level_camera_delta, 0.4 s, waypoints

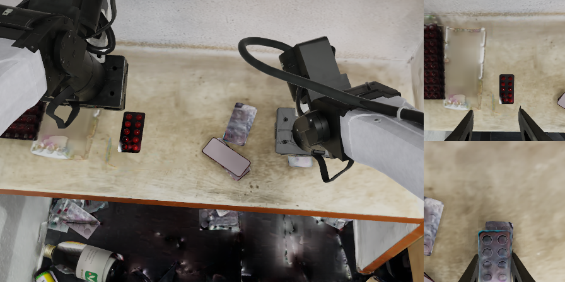R 134 671 323, 0 93 36, 100 2 -4, 34. L -160 579 351, 2 93 36, 100 1 -8, 50. Camera 700, 0 90 43, 100 1 0

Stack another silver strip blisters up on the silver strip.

R504500508506508499466 L500500500500500500501
